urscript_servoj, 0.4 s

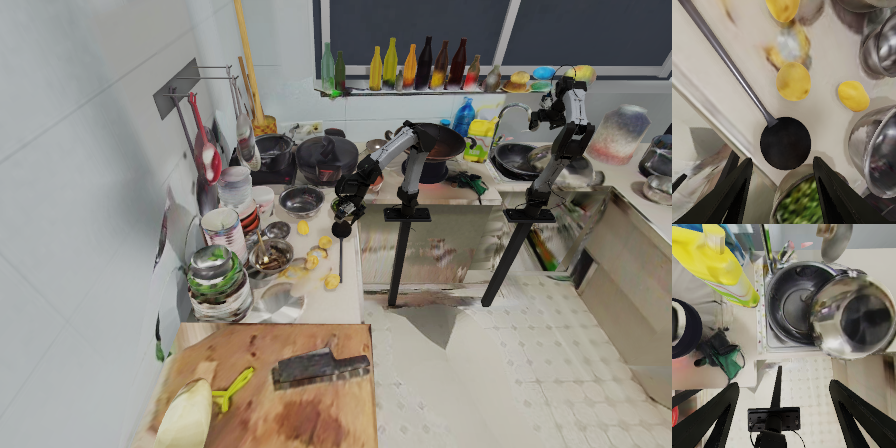R joints -14 77 98 -85 -6 -12, 268 -328 310, 45 -1 -89, -2 -100 0, 92. L joints 120 84 57 -42 6 -31, -146 567 102, -8 36 -93, 52 81 27, 64. Camera -1185 580 1019, 74 2 -67, 2 -100 -1
servoj([-0.2434, 1.3359, 1.7091, -1.4828, -0.1019, -0.2038]) # right
rq_move(0) # right
servoj([2.0985, 1.4603, 0.9881, -0.7365, 0.1130, -0.5333]) # left
rq_move(79) # left

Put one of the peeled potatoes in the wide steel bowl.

servoj([2.1445, 2.0044, 1.6186, -0.8758, -0.0607, -0.4008]) # left
rq_move(34) # left
